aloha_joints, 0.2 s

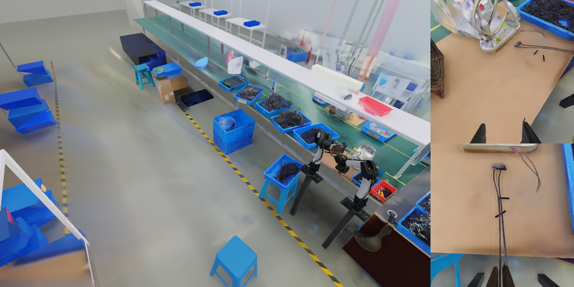R joints 66 105 63 -29 36 59, 244 78 53, 64 1 -77, 2 -100 0, 2. L joints 39 92 56 -56 56 92, 291 285 116, 51 -65 -56, -79 -62 0, 31. Camera -1525 -410 1645, 40 62 -67, 84 -54 0
[0.674, 1.614, 0.982, -0.973, 0.985, 1.601, 0.33, 1.144, 1.830, 1.096, -0.506, 0.623, 1.022, 0.03]

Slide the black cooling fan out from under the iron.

[0.674, 1.614, 0.982, -0.973, 0.985, 1.601, 0.32, 1.211, 1.762, 1.020, -0.555, 0.614, 1.111, 0.00]
